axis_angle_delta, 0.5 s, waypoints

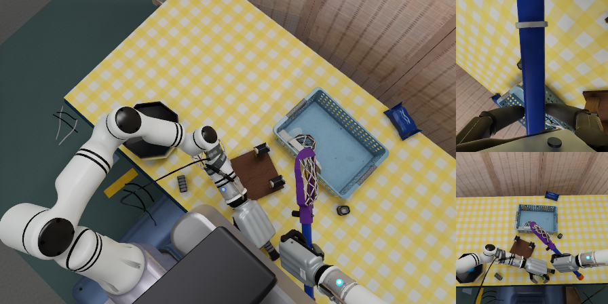R 327 -179 208, 60 -13 -79, -46 75 -47, 21, tips -10 80 127, -9 125 135, -15 89 80, -33 88 75, -52 93 72. L 201 -65 152, -72 -13 -68, 2 -98 17, 29, tips -7 75 129, -5 128 137, 5 90 80, 22 91 75, 41 97 72. Camera 210 -18 1110, 17 16 -97, 67 -74 0

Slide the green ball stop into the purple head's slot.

right position: 0.0 0.0 0.0; gripper: 0.0; thumb: 0.0 0.0 0.0; index: 0.0 -0.1 0.0; ring: 0.0 0.0 0.0
left position: 0.9 -0.3 -3.5; rotation: -0.12 -0.84 -0.53 34.3; gripper: 3.5; thumb: 0.0 0.1 0.0; index: 0.0 -0.1 0.0
